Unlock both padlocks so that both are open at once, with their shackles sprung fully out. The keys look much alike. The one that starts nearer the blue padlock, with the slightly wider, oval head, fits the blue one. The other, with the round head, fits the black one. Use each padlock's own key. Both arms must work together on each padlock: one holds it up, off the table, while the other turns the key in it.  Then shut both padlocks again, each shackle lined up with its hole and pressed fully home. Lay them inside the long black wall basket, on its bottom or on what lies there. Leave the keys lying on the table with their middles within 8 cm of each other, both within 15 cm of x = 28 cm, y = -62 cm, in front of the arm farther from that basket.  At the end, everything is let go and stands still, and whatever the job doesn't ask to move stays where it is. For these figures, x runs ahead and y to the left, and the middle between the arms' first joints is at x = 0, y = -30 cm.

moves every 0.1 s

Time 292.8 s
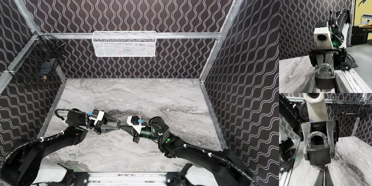C551 R479664332404507527527497596002 L479654330598493482482509402032

R503517502497502496498 L498518502493500504490
R502516502497502495498 L498518502493500504490
R501514503497502496498 L498516502494499503490
R501512503498502496498 L498514502494499503490
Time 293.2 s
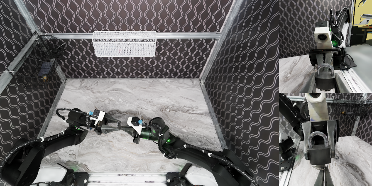C551 R480665331404508527527497596002 L480655330598494481481507402032

R501512503498502496498 L498513502495499502490
R500511502498501496498 L498513503495499502490
R500510502498501497498 L498512503495499502490
R500509502498501497498 L498511502495499502490
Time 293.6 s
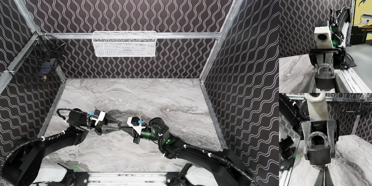C551 R480666331404509527527497596002 L480656330598494481481507402032

R500507501 L497510502496499502490
R500507501 L497509502496499502490
R500507501 L498509502496499502490
R500506501 L498509502496499502490
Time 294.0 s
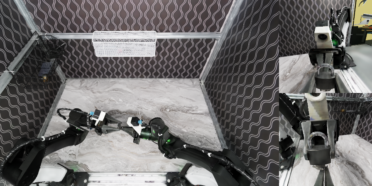C551 R480666331404509528527497596002 L480656330598495481481506402032

R500505500 L497508502497499501490
R500504501 L497506502497499501490
L498504502
L498501502
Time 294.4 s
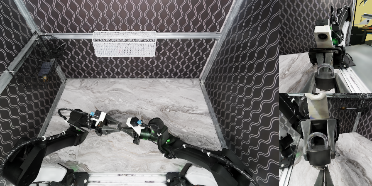C551 R480668331405512527527498596002 L480658330598495481482503402032

R500498500 L498500502
R500498500 L498501502
R501501500 L498497502
R501504501500500499498 L498494502501499499490
R501506501 L498491502
R501508501499500498498 L498488502
R501510501 L498486502503498498490
R501512501499500497498 L498483502504499498490
R502512500499500497498 L498483502504499498490
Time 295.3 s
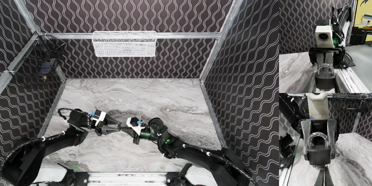C551 R479668332404511527527498596002 L479658330598495482482502402032

R502513500498500497498 L498484501504499498490
R502513500498500496498 L499484501504499497490
R502513500498500496498 L499484501505499497490
R502514500498500496498 L499485501505499497490
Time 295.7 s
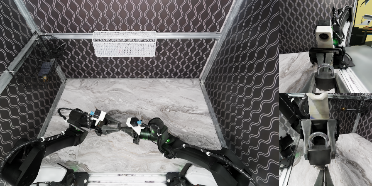C551 R479668332404511527527497596002 L479658330598495482482501402032

R502514500498501496498 L499485501505499497490
R502514500498501496498 L499486501505499498490
R502514500497501496498 L499486501505500498490
R502516500496501496498 L499488501505500498490
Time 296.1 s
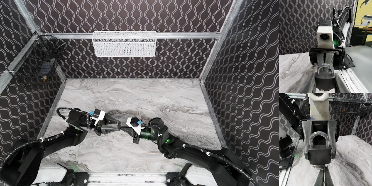C551 R479666332404508527527495596002 L479656330598495482482502402032

R502518500495501495498 L499491500504500498490
R503520499494501494498 L499493500504500498490
R503521500494501494498 L500494500504499498490
R503521499494501494498 L500494500504499498490
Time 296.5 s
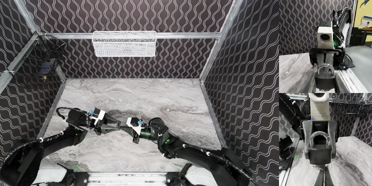C551 R479666332404507528527494596002 L479656330598495482482502402032

R503522500494501494498 L500495500504499498490
R503522499494501494498 L500495500504499498490
R502520499493501494498 L500496500504499498490
R501519499493501493498 L500498500504499499490
R500520499493501493498 L500498500504499499490
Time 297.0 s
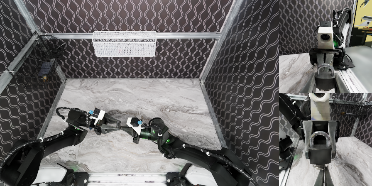C551 R479666332404507528527494596002 L479655330598495482482502402032

R499519499493501493498 L500498500504500499490
R500519499493501494498 L500498500504500499490
R500519499493500494498 L500498500504499498490
R500519499493500494498 L500498500504499498490
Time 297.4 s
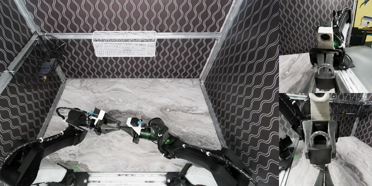C551 R479666332404507528527494596002 L479656330598495482482502402032

R500519499493500494498 L500498500504499498490
R500519499493500493498 L500498501503499499490
R500519499493500493498 L500499501503499499490
R500520499493500493498 L500499501503499499490
R500520499493500493498
R500519499493500494498
R500519499493500494498
R500516499493500494498 L501504501
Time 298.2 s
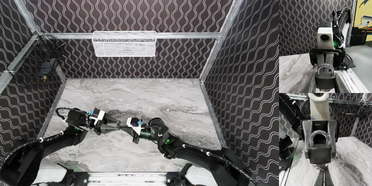C551 R479666332404507528527493596002 L479655330598495482482504402032

R499512500493500494498 L501508501
R498510500493500494498 L501512501
R498505499493500494498 L502517502
R496494499497496499498 L503519501497500501490
